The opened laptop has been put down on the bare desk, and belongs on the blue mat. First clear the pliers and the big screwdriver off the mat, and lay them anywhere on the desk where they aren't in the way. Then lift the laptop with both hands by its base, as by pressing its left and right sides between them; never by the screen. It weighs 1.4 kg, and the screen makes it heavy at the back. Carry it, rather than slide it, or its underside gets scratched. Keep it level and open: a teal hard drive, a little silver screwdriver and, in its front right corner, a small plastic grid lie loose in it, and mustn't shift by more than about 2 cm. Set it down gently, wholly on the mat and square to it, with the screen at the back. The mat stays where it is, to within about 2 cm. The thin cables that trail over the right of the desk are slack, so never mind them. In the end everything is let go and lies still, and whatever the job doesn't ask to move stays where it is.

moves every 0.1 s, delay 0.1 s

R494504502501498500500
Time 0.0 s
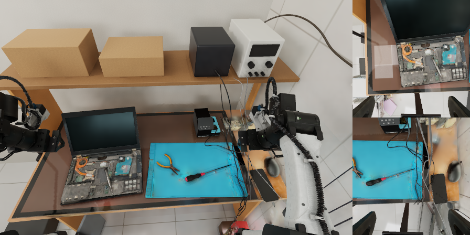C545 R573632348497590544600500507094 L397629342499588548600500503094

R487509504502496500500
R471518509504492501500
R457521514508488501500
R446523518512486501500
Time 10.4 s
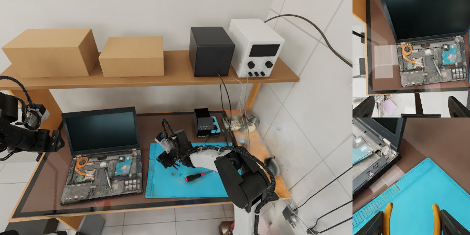C545 R489692374442569543560501580073 L397629342499588548600500503094

R506496550501509500490
R510493566502513500490
R514496571500515499490
R517501572499516498490
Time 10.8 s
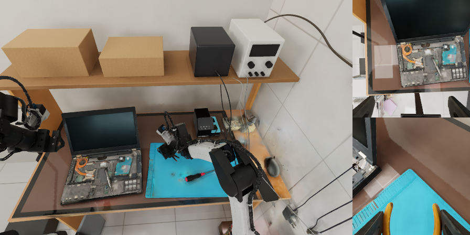C545 R489690393444566550567500574073 L397629342499588548600500503094

R519505571497517497490
R520507569496517496490
R520507569496518496490
R521509567496518496490
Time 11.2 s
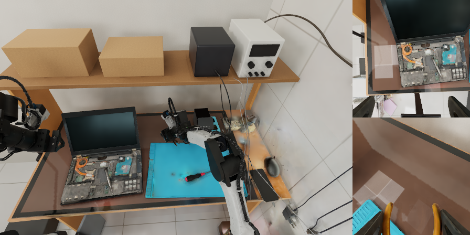C545 R492690418451565559577500564073 L397629342499588548600500503094

R523512566495518496490
R522525549494515496490
R522537534493513495490
R519542512492509494490
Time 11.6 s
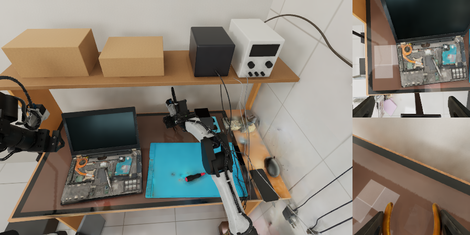C545 R496693438458563565585501553073 L397629342499588548600500503094

R513537503493507495490
R510525498495505496490
R508514501498504497490
R507509501499503497490
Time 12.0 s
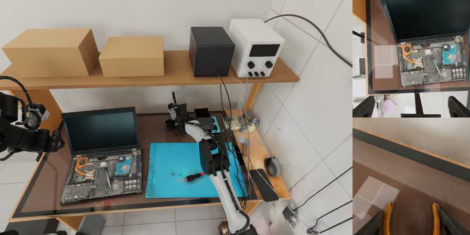C545 R497702438461568563586502551073 L397629342499588548600500503094

R507509501499503497490
R508509501499503497490
R507509501499503497490
R507509501499503497490
R508509501499503497490
R507508501499503497490
R505505501500502498490
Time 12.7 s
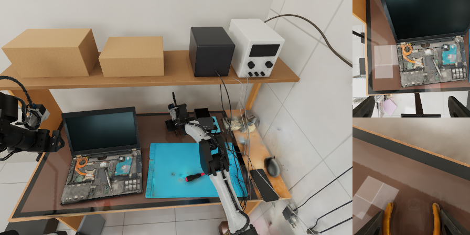C545 R498704439463568563587501550073 L397629342499588548600500503094

R504503501
R503501500
R502501500
hold
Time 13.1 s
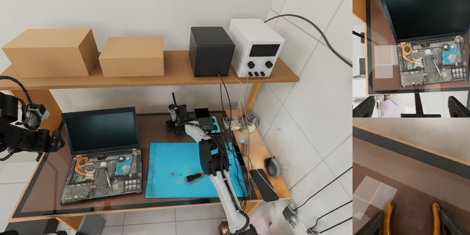C545 R499704439464569563587500549073 L397629342499588548600500503094

R501502499
hold
hold
R501501498
R501501497
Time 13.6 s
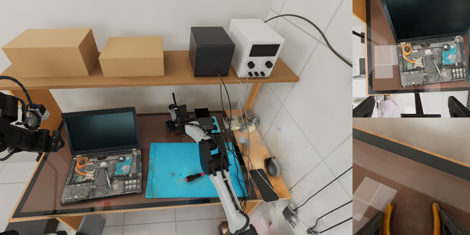C545 R499704439464568564587500549073 L397629342499588548600500503094

R501501497
R501501497
R501501497
R502501498
R502501498
R502501498
R502501498
R502501498
R502502498498501499521
R502501498498501499521
R501501498498500500514
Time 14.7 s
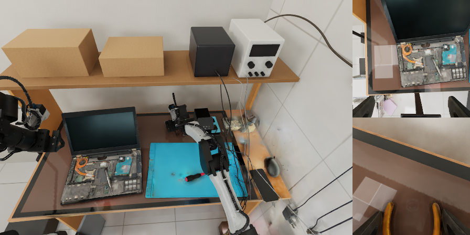C545 R499704439464568564587499549092 L397629342499588548600500503094

R501501498
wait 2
R501491500501501500500
R501483500502501501500
R500461500505501503500
R499440501509500504500
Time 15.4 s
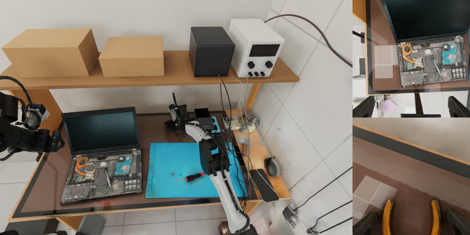C545 R500704438465570563587500548092 L397629342499588548600500503094

R496415503514500506500
R492391508521500508500
R497390493521512506495
R505401474518523503495
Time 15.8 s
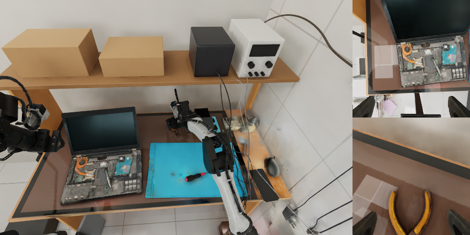C545 R503690434467569565589500545091 L397629342499588548600500503094

R514430458513535499491
R509449451511541498494
R509466447508545498491
R518477443504549498494
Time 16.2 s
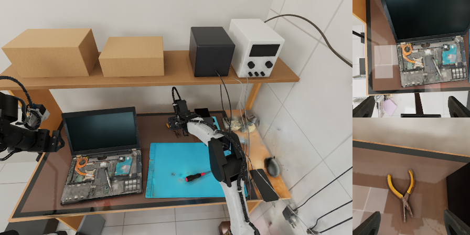C545 R509680415497571570599491513080 L397629342499588548600500503094

R528483439501552498490
R534484435500554499493
R536485431499554500490
R533483429499553501494
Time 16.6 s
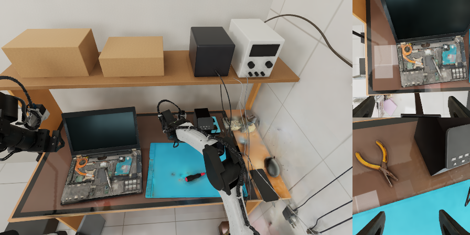C545 R517683394534577553592483466067 L397629342499588548600500503094

R530484428499552502491
R529492424496552502494
R527501424494549502491
R523507426493546503494
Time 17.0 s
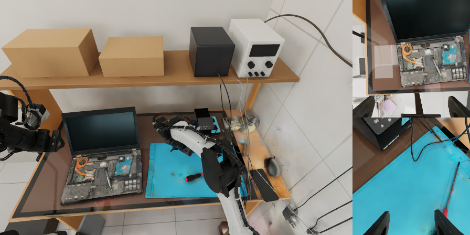C545 R527680373554580526564481425056 L397629342499588548600500503094

R515515440495536504495
R510522450496528504500
R501517469499517504500
R495510485503509505500
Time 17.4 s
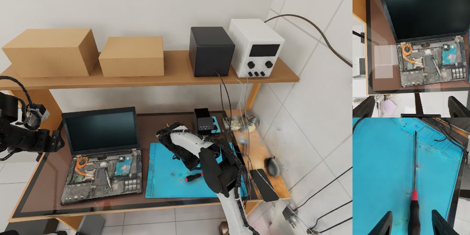C545 R533688356559581500536473411052 L397629342499588548600500503094

R491502496505504505500
R490499501505501505500
R489496503505500505500
R489495504505499504500
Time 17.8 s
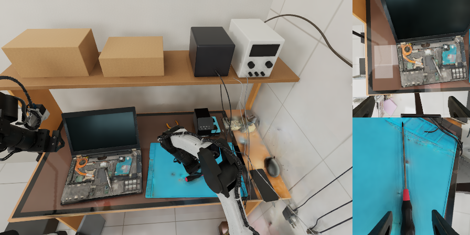C545 R533690354559581497532474409052 L397629342499588548600500503094

R489495504505498504500
R489495504505498504500
R490495503504498504500
R492496502503498503500
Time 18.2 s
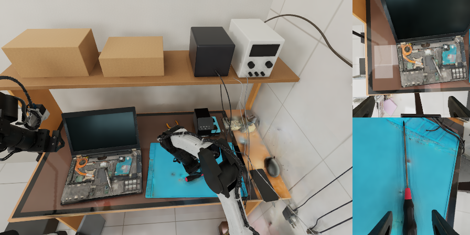C545 R532689355557582500533477408052 L397629342499588548600500503094

R494498501
R497500501
hold
hold
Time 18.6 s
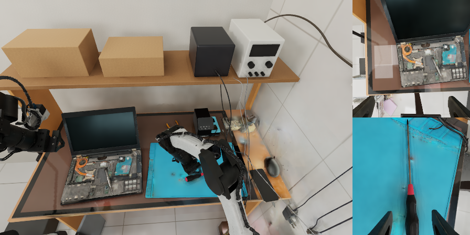C545 R531689355556583502534479408052 L397629342499588548600500503094

hold
R500508499
R500515498500498500500
R501528495499497500500
R501539492499495499500
R500536495499496500500
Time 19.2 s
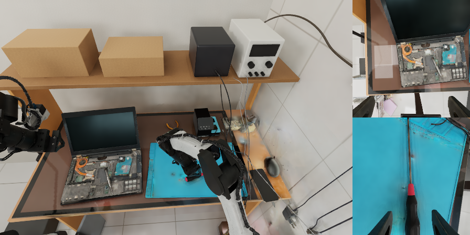C545 R531695354556583502535479409052 L397629342499588548600500503094

R499531498500496500500
R499523501
R501520499499497499500
R503518497498498498500
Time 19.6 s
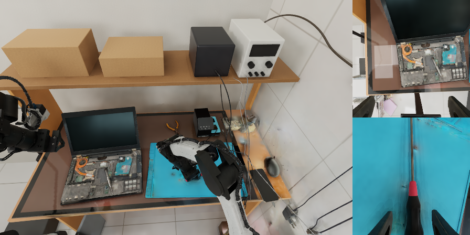C545 R530700354554584505537482409052 L397629342499588548600500503094

R504518496497498497500
R504515496497498497500
R505514496496498496500
R505513495496498496500
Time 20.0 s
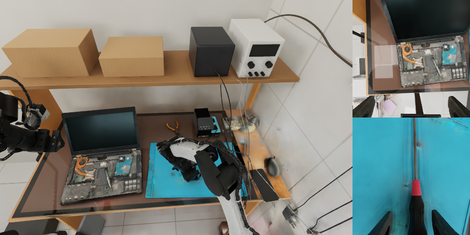C545 R530701354553585506537484408052 L397629342499588548600500503094

R506513495496498496500
R506513495496498496500
R506513495495498496500
R505511496496498496500
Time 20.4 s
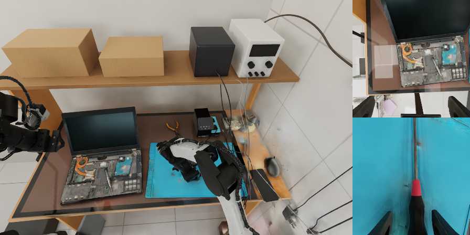C545 R530702354553584506537483409052 L397629342499588548600500503094

R504509497497499497500
R504507497497499497500
R504507497497499498500
R503506497497500498500
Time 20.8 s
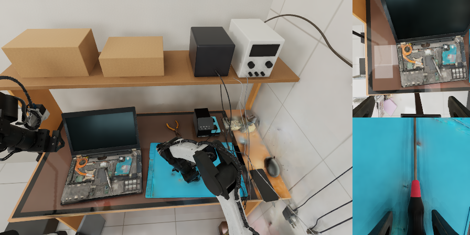C545 R530703354555584506538482409051 L397629342499588548600500503094

R503506497497500498500
R503507497
R503506497498501499461
R503507497497501499461
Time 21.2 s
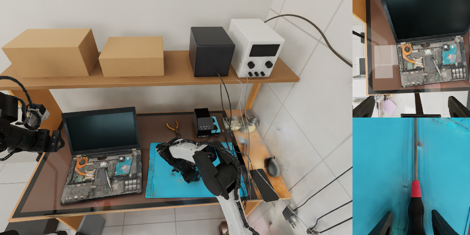C545 R530703354555583507539482410033 L397629342499588548600500503094

R504505496497501499479
R503504496497501499489
R503504496497501499489
R503504496497501500489
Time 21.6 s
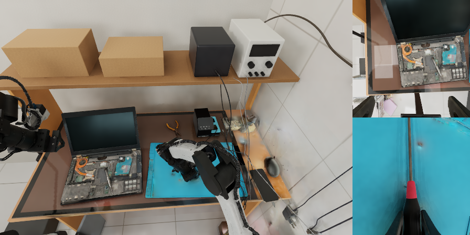C545 R530703354555583507539482410024 L397629342499588548600500503094

R503498496497501500490
R503492496497501499490
R503477496497501499490
R503463496497501499490
R503458497
R502456500
R502463499
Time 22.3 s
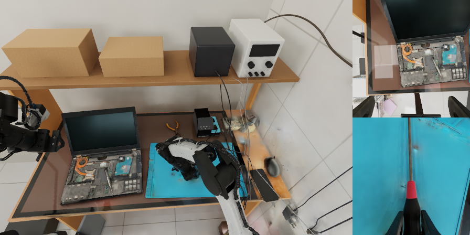C545 R530699353557582504539477411024 L397629342499588548600500503094

R502468499
R501472500502502502490
R500473502503502503490
R500473503504501503490
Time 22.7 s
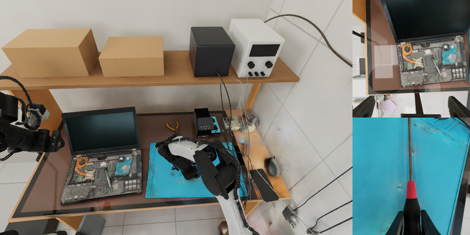C545 R531697352558581502538475411024 L397629342499588548600500503094

R500476502504501503490
R500481501503501503490
R500490501
hold
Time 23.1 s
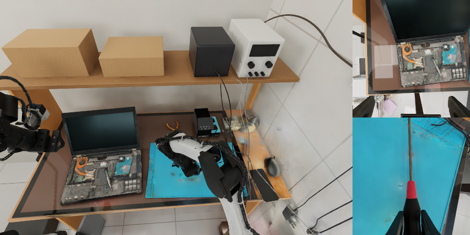C545 R530690353555583505539479410024 L397629342499588548600500503094

R500503500
R500503500
R500503500
R500503500
R500503500
R500503500
R500503500
R500503500
R500503500
R500503500
R500503500
R500503500
R500503500
R500503501
R500502501
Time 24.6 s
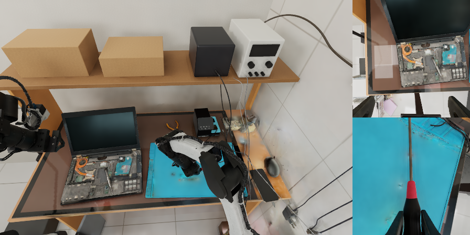C545 R530691352555583504539479410024 L397629342499588548600500503094

hold
hold
hold
R498501503500495499490
R495501505499491499490
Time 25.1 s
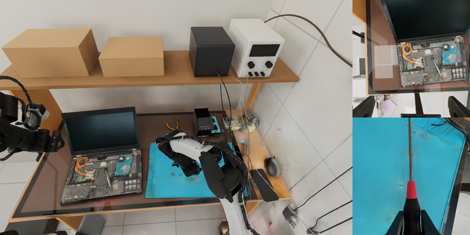C545 R530691353555583505539479410024 L397629342499588548600500503094

R489500513499479499490
R485499520499469498490
R479498527499458497490
R473494531500451497490
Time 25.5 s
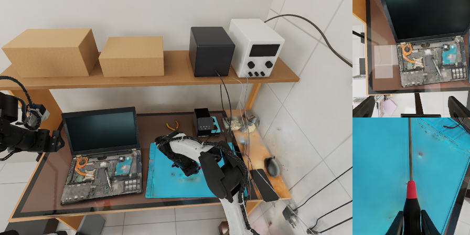C545 R528693356553584512556476421024 L397629342499588548600500503094

R469490536502448497490
R467485539504446498490
R465482543506445499490
R462480545506445499490
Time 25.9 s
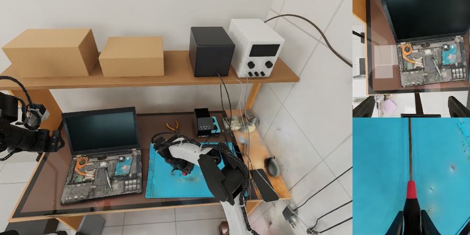C545 R522696362543585531586472458024 L397629342499588548600500503094

R460480549507445500490
R458480551508445500490
R456480552507445502490
R455478555508446503490
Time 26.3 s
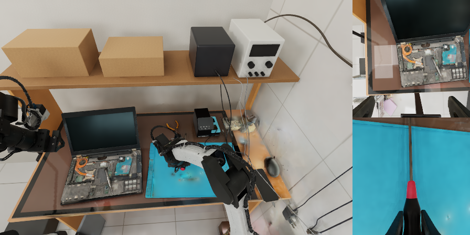C545 R514697372524586545595470507024 L397629342499588548600500503094

R452476560509445504490
R448476563509444504490
R441476573510446505490
R437480581510448505490
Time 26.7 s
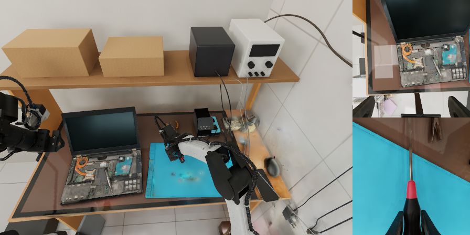C545 R505694386499587550582472551024 L397629342499588548600500503094

R440485582509454505490
R444487579508459504490
R455501561506466503490
R465514544504472502490
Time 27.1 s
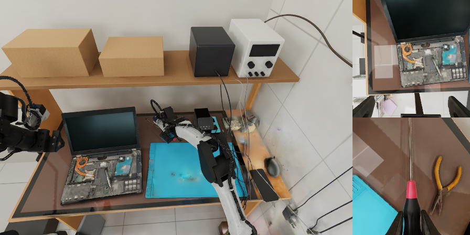C545 R491693414477583552560470574024 L397629342499588548600500503094

R478524520501480501490
R484523510501486501490
R488515505502491502490
R488505508504493504490
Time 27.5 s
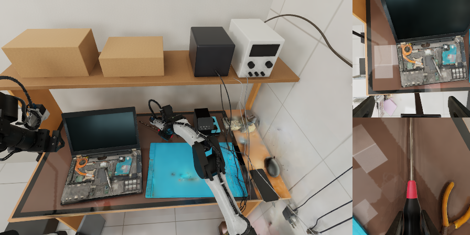C545 R489702417473585546549471582024 L397629342499588548600500503094

R489504508504494504490
R489503508504495504490
R490503509504495504490
R490503509504496504490
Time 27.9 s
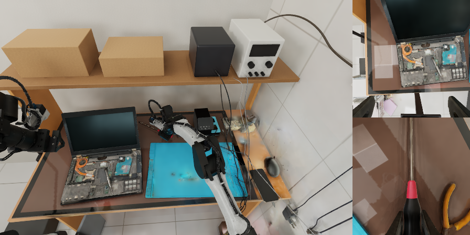C545 R488702417472585545548471583024 L397629342499588548600500503094

R490503509504496504490
R490503509504496504490
R491502508504497504490
R494500507503498503490
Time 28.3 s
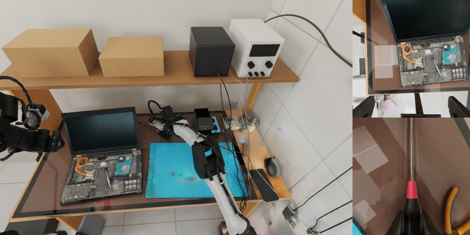C545 R487703418469584546546471584024 L397629342499588548600500503094

R497497505503499502490
R498496504
R499496503
R500496502
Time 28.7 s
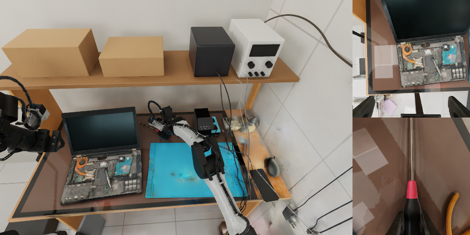C545 R486703419468582547545470584024 L397629342499588548600500503094

R500497501
R500498501
hold
R501498500
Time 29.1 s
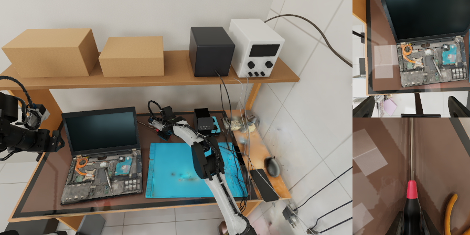C545 R486703419468582547545470584024 L397629342499588548600500503094

R501498500
R501498500
R500497500
R500497500
R500497500
R500497500
R500497500
R500497500
R500497500
R500497500500500500523
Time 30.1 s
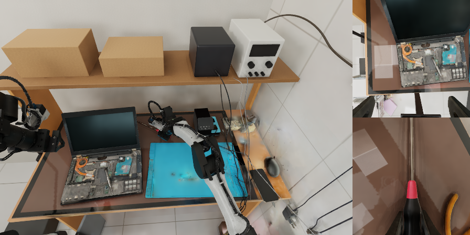C545 R486704419468582547546470584024 L397629342499588548600500503094

R500497500500500500523
R500498499499500500516
R499501495
R499501495
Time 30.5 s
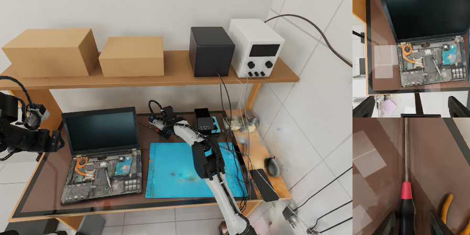C545 R486703420467581549546469583045 L397629342499588548600500503094

R500500495
R500492497500500500500 L499504502
R500484498501500501500 L497509503501499500500
R500463498505500503500 L494520507502499500492
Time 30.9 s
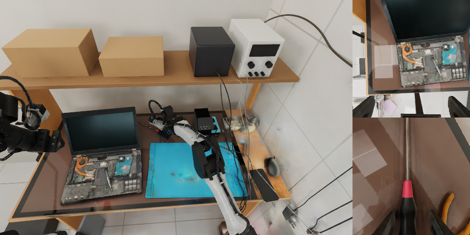C545 R486703420468582548546469583045 L397630342499588547600500503094

R500442499508500504500 L491527511505498500492
R499418499512501507500 L486534517508497501487
R497401502515502510500 L482536522511497502491
R493409483510510510500 L481539528513497502487
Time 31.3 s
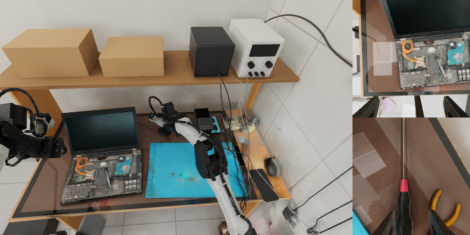C545 R487687419465578553547466581045 L394644343498589545600499506078

R488424465504519510500 L480539531515497502491
R481454443496528510500 L480538533517497502486
R474474431491534511500 L479536534518497503491
R471495430489539512500 L479534535518497503487
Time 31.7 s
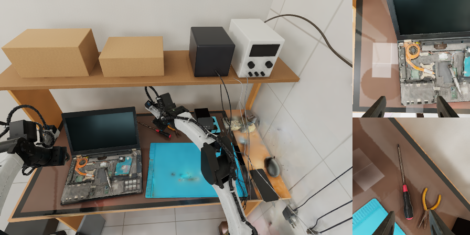C545 R479668405467574558564472571045 L389664348496587549599499510061

R473506436490543514500 L478533537518498503491
R475517446493545515500 L478534536516497503488
R475524452496546515500 L479537534515497502492
R479530465499541514496 L483532530514498502492
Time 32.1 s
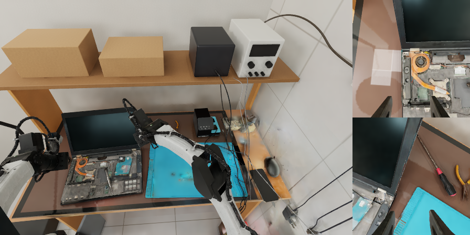C545 R465672383478578558587489547045 L384679355493582556599500513045

R482542475501536512500 L484527527513498502500
R493555489501527506500 L488519523512499502500
R501562499502519502500 L491515518510499502500
R504550506503513501500 L494509513508500501500
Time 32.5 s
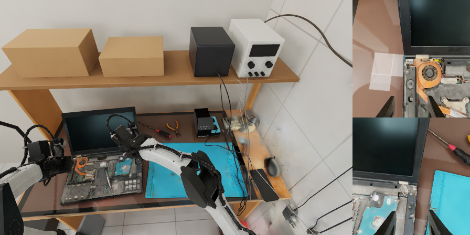C545 R459683373487579560597498524042 L381690359491579561599500515041

R501534509506509501500 L495506511507500500500
R497517510507506502500 L496502508506500500500
R498512509507504501500 L497501506504500499500
R500513507505503499500 L499501504503500499500
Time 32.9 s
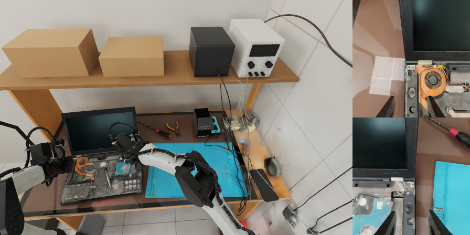C545 R459688374488578561598500519042 L381691361490577564599501515041

R501514505505503498500 L499501503503500499500
R501513505504503498500 L499501503
R502513505504503498500 L499502502
R502513504503503498500 L500502501
